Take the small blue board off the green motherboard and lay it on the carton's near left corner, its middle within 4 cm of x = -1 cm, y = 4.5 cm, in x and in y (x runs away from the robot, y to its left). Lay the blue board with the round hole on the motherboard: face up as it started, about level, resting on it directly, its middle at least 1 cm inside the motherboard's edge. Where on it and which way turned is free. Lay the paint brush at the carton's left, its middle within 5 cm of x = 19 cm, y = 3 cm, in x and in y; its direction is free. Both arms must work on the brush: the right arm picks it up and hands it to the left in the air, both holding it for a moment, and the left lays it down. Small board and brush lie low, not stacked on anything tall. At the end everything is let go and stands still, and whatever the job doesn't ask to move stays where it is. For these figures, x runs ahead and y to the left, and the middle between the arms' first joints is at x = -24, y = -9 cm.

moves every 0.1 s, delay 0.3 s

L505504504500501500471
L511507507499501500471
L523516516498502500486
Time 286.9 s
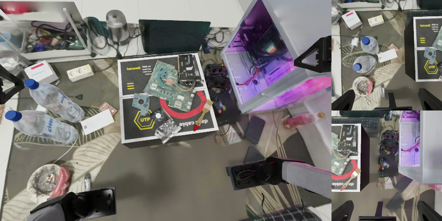C569 R601567316494589544599499515092 L426565289495589546599498514092

L533522524498502500500
L541530531498502500500
L543533537499500500500
L545533540499499500500
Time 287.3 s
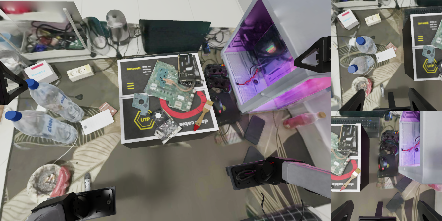C569 R601567316494589544599499515092 L432568291497590544600499509064

L545532542500498500500
L545532543501498500500
L546533542500499500500
L547533542500499500500
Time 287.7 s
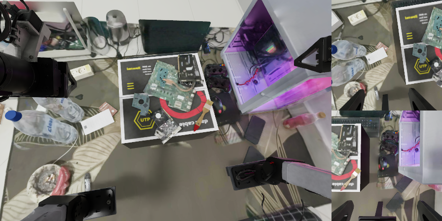C569 R601567316494589544599499515092 L448580300501592539600499501064

L548533542500500500500
L550529543501500500500
L551524545503501499500
L552522546504501499500
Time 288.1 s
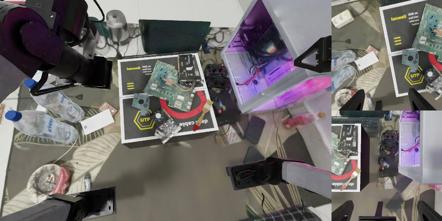C569 R601567316494589544599499515092 L465594311502594533600499496064

L552524544502502499500
L552526544501502499500
L552529542500502499500
L548533540500502500500
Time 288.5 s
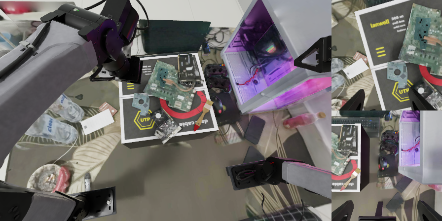C569 R601567316494589544599499515092 L481606323503595530600500491064

L544537539499502500500
L534538534
L525537529
L514529518
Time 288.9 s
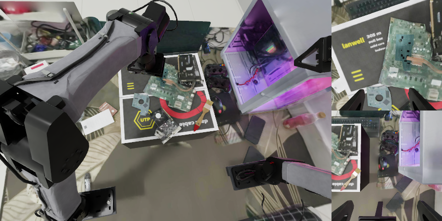C569 R601567316494589544599499515092 L498617337505595529599499486064

L509520513
L505510506
L504504503
L502502501
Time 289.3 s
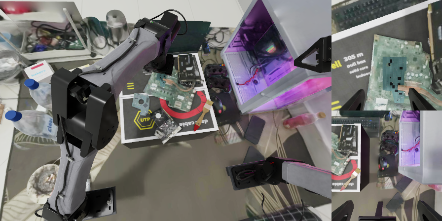C569 R601567316494589544599499515092 L505629346506596529599499485064

L502503500
L502503500
L502503500
L501503499
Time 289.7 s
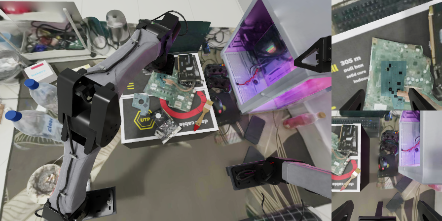C569 R601567316494589544599499515092 L506630348506596529599498485064

L500504497
L499503496
L498502497
L498501498
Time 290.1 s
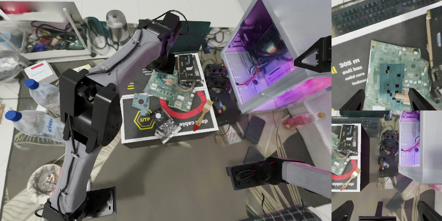C569 R601567316494589544599499515092 L507630349506595530599498486064

hold
hold
hold
hold
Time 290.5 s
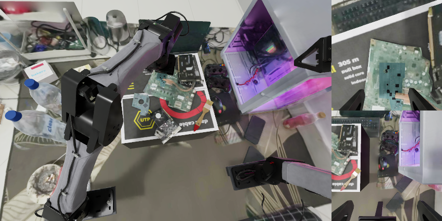C569 R601567316494589544599499515092 L507631348505596529599499486064

L502503499499501500500
L504506498
L506510497498502501500
L507512497498502501500
L506510498
L504508499498501501500
L502506500
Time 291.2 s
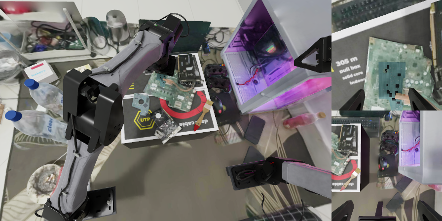C569 R601567316494589544599499515092 L507633347505596528599499486064

L502504501
L501506500
L500509500499501500500
L501508500
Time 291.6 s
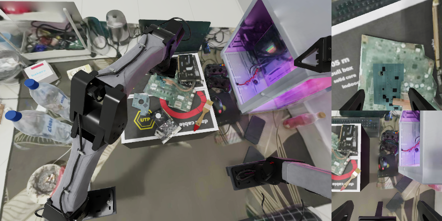C569 R601567316494589544599499515092 L509635347504596526599500485064

L501507499
L500506499
L500505499
L500505499
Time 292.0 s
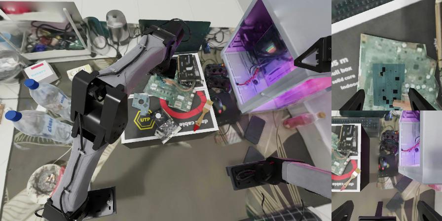C569 R601567316494589544599499515092 L508636347504597525599500485064

L500505499
L500505499
L500505499
L501504500
L501502501
L502501501
L501501501
L501501501
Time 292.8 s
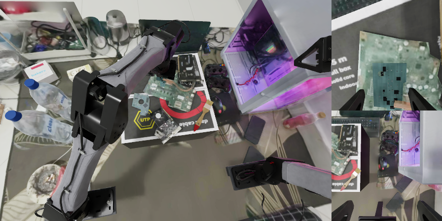C569 R601567316494589544599499515092 L508637346503597525599501485064

L501501501
hold
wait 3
L500501500500500500494
L500501499500500500494
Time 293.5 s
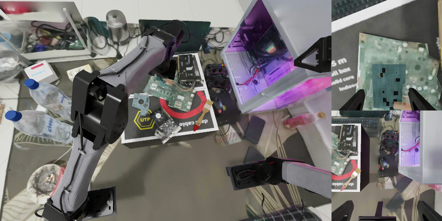C569 R601567316494589544599499515092 L508637347503597525599501485064

L499501499500500501488
L499501499499500501488
L499501498499500501488
L499501498499500501488
L499501498499500501488
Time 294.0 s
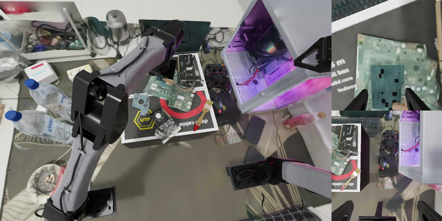C569 R601567316494589544599499515092 L509637347504597526599500484052

L499501498499500501488
L499501498499500501494
L499501498499500501494
L499500499499500501494
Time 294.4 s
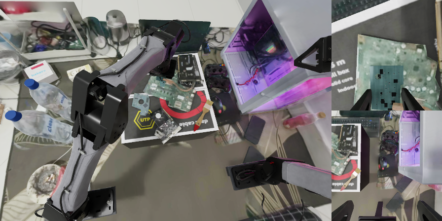C569 R601567316494589544599499515092 L509637347504597526599500484044

L499500499500500500504
hold
hold
L494499500
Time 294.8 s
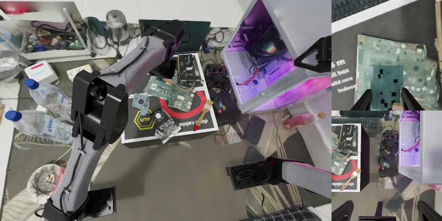C569 R601567316494589544599499515092 L509637347504597526599500484044

L489498500
L482489493
L478479486
L473465472
L472450463499501500500
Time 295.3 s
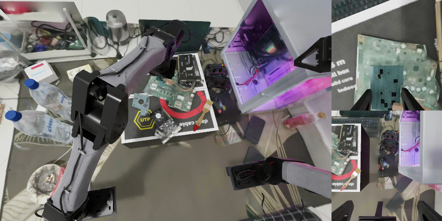C569 R601567316494589544599499515092 L509637347505596526599500484044

L477444460501504499500
L485439465505508497500
L490440468507510495500
L496451479507509495500
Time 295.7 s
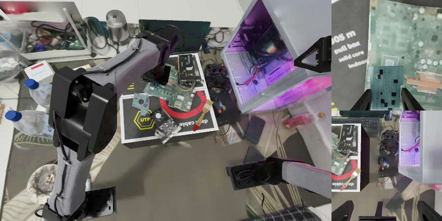C569 R601567316494589544599499515092 L501636336501598519598503482044

L496460478507510494500
L494469472507512494500
L491471463506515494500
L499467479509512492500
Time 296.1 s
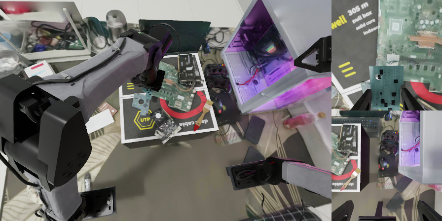C569 R601567316494589544599499515092 L496626326501598519597504475044

L502468484511513491500
L500477481511514491500
L494484471509516492500
L499480483509512492500
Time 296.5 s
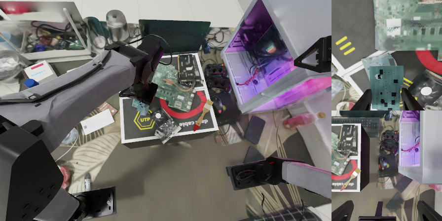C569 R601567316494589544599499515092 L490625313502599515593504464044

L501480487510513491500
L499484485510513491500
L495488479509513491500
L494489477509514491500
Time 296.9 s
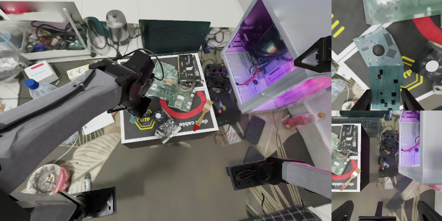C569 R601567316494589544599499515092 L486626302505599513588502453044

L496490480510514491500
L499488490510510491500
L501494496509507492500
L503499501510505492500
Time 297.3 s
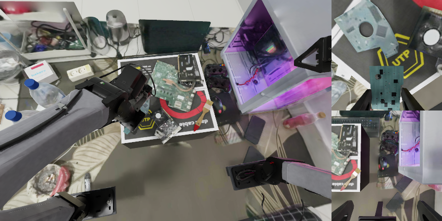C569 R601567316494589544599499515092 L482629291508599512581500442044

L503499502509504492500
L505497506509502492500
L509494513510501491500
L509494513510500491500
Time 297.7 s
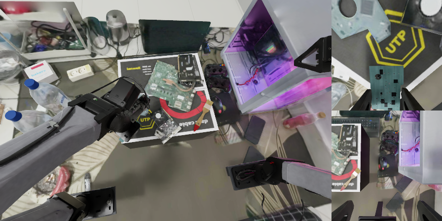C569 R601567316494589544599499515092 L479634285509599511577500436044

L508495512509500492500
L508495512508500492500
L508493512508500493500
L507494511507500493500
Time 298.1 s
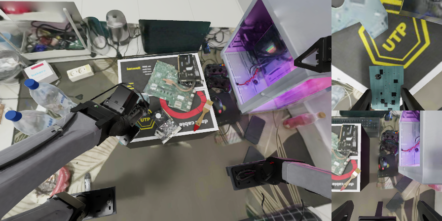C569 R601567316494589544599499515092 L479637284511599512576500435044

L507495510506499494500
L506496509505499494500
L506497509505499494500
L506499509505499494500
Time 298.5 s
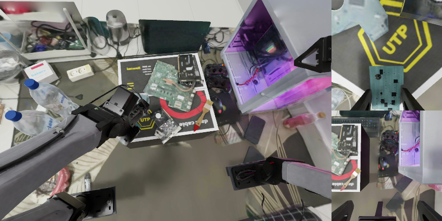C569 R601567316494589544599499515092 L480638285512598514575500434044

L505500508505499495500
L505500508505500495500
L505499508504499495500
L505499508504499495500
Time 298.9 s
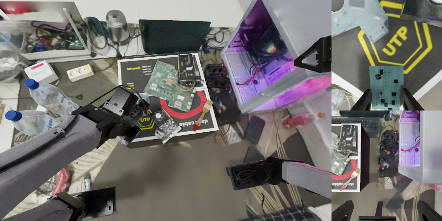C569 R601567316494589544599499515092 L480639285513598515575500434044

L505499508504499495500
L505499507504499495500
L505499507504499496500
L505499507504499496500
L504499507504499496500
L504499507504499496519
L504499507504499496519
L504499506504500496513
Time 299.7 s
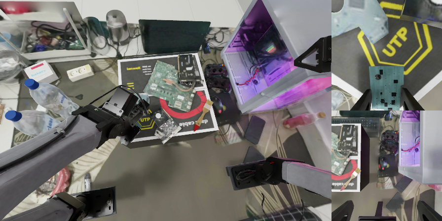C569 R601567316494589544599499515092 L480639285513598515575500434044

L504499504503500496500
L504499503503500496500
L503499503502500497500
R496505498501502500460 L502493502502500497500
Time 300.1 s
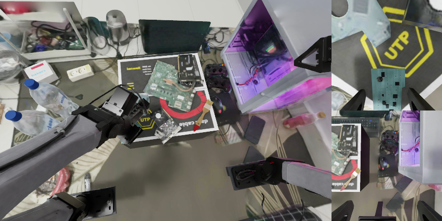C569 R601567316494589544599499515092 L480639286514598517576500434061

R492509495501503500460 L502487501502500497500
R482520489503508500476 L502473503502495497500
R473524485506511499500 L501458505502491497500
R467530482509516499500 L505454520502483497526
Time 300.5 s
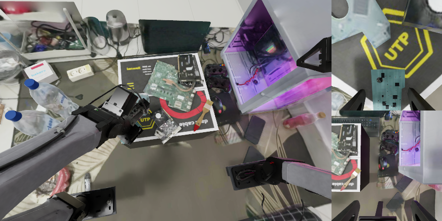C569 R600568315494590543599500514064 L480639286514597517576500434062

R466532484512522499500 L509453536504477496526
R467535486513526500500 L510467546503472497513
R468536488514529500500 L507484546499470499500
R469536490515532501500 L504496545498468500500
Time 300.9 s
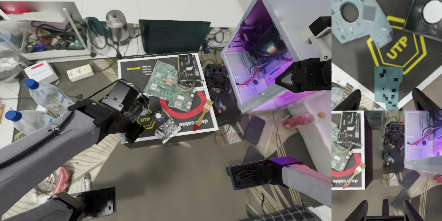C569 R589580307497591542599498512051 L482633289514597517580499440081

R469536489516533501500 L503497546500468500500
R469537489516533502500 L503497542502470499500
R468540488516533502500 L502497537502473499500
R468540488516532502500 L500496528503478499500
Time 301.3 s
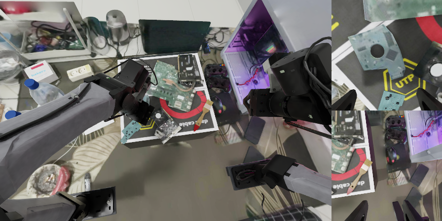C569 R575595298507588547600493498051 L486632303510598518592498461087

R467541487516531502500 L499493522503483499500
R468543492516529502500 L497489516504488499500
R468545497515527503500 L498485514505491498500
R471538507514521504500 L497484512505493499500
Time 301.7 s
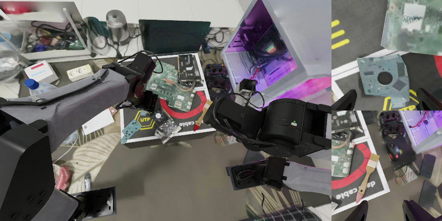C569 R561610291521583551596491475051 L488636311505598517598498481087

R471530514512515505500 L498484512505494499500
R478518516510509505500 L498484512505495499500
R484512515508504503500 L498484512505496499500
R493504511506502500500 L498485510504497499500
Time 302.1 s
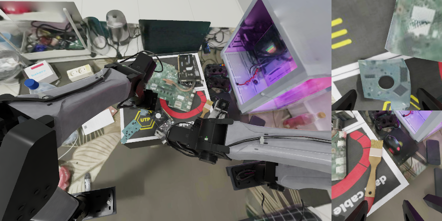C569 R551627288534578552588492454051 L487637312504598517599499486087

R497499508505501498500 L498488507503498499500
R501496506504501497500 L499491503
R503495506504500497500 L500493500
R504495505504500496500 L501493500
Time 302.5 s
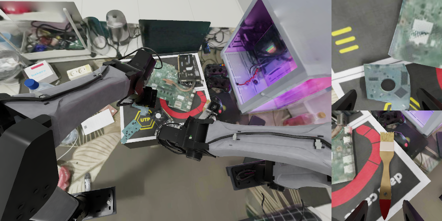C569 R546633291532578553586499450051 L487635315504598520599498489087

R505495505504500496500 L501493500
R505496504503500496500 L501494501
R505497502502500496500 L501495501
R505498501500500496500 L501498501
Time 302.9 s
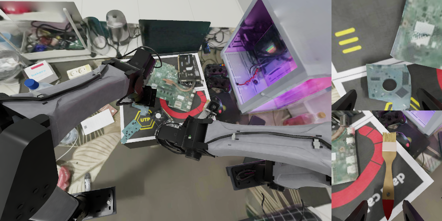C569 R545633291532578555586500450051 L487635315503598520599499490087

R505499499500500497500
R504499499
R503500499
R502501499
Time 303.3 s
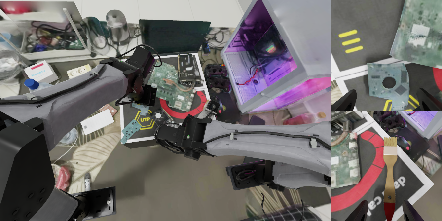C569 R545632292533575557586500450051 L487633315504598521599498490087

hold
hold
hold
L502504500499500500500
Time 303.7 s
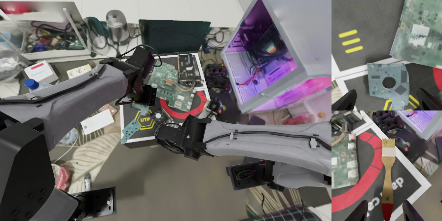C569 R546632292534575557586499450051 L487633315504598521599498490087

L503507499498500501500
L503511499497500501500
L503515497495500502500
L501518496494500503500
L501522495493500503500
L499525493493500503500
L499525492493500503500
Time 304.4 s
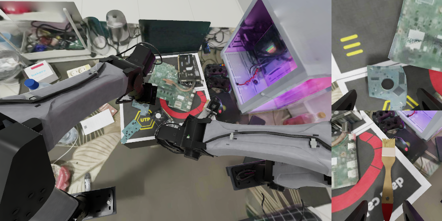C569 R546632292534575557586499450051 L487632316505597522599498490087

L499525493493500503500
L499523493494500503500
L499520494495500502500
L500517494495500502500
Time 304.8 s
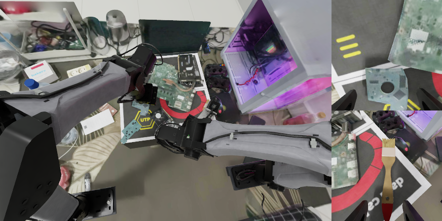C569 R546632292534575557586499450051 L487634317504598520599498490087

L500516494496500502500
L500516494496500502500
L500516494496499502500
L499515495496499502500
L500510496497500501500
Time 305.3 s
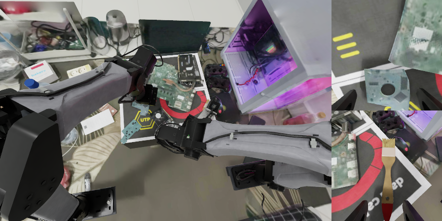C569 R546632292534575557586499450051 L487636316503598519599499490087

L501505497
L501502498
L501502498
L501502498
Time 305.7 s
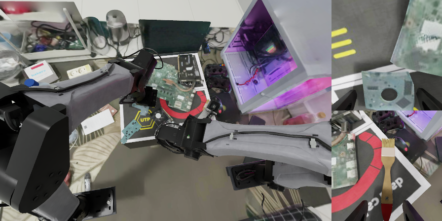C569 R546632292534575557586499450051 L487639315502599516600500491087

L501502498
L500502498
L501502498
L501502498
L500502498
L500501498
L500500498
L500500498499500500494
L500500498499500500494
L499500499499500500488
L498500499499499500488
L497500499499499501488
L496500500500499501488
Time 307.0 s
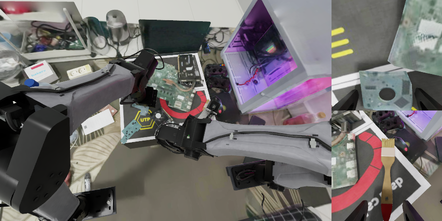C569 R546632292534575557586499450051 L488639315502599516600500490080

L497499500500499501488
L497499500500499501488
L497500500500499501494
L497500500500499501494
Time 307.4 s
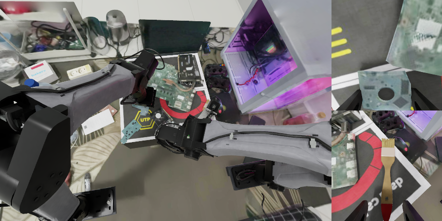C569 R546632292534575557586499450051 L488639315502599516599500490069

L497495500500499501494
L497491500500499501504
L498479500
L499468502
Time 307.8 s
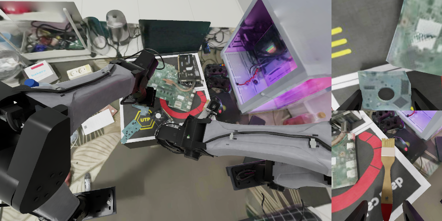C569 R546632292534575557586499450051 L488639315502599516599500490069

L508460515
L516457527503500499500
L514466524503500499500
L515485523
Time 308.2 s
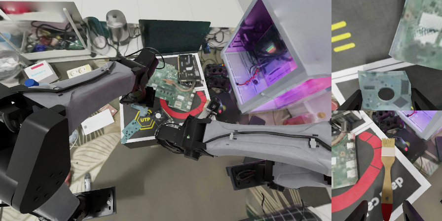C569 R546632292534575557586499450051 L487636314500599513600501490069

L516497522
L515498520
L516497521
L516495520
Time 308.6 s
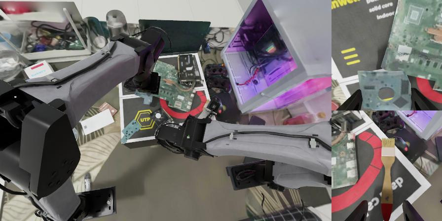C569 R546632292534575557586499450051 L492628324501599515600500491069

L515493520
L513500516
L510505510
L509502510
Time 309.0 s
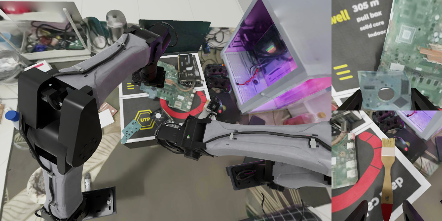C569 R546632292534575557586499450051 L497630331500599514600501491069

R501502499 L508503509503501499500
R501504499 L508502508503501498500
R501504499 L508499509504501498500
R500507499500501500500 L508499509504501498500
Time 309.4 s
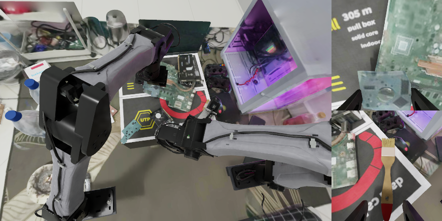C569 R546632292534575557586499450051 L498634333499599512600502491069

R499508499 L508499509505501497500
R499508499 L509497510505501497500
R499507499 L508498509505501497500
R499507499 L508500508505501497500
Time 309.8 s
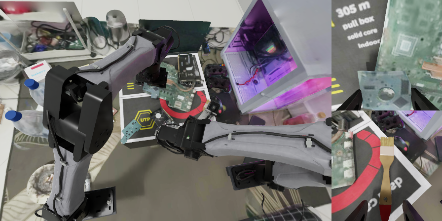C569 R547633292535575556586498449051 L498636333499599511600502491069

R499507499 L508502508505501497500
R499508499500502502500 L507504507504501498500
R498505500 L507502507504501498500
R498503500 L507501507504501498500
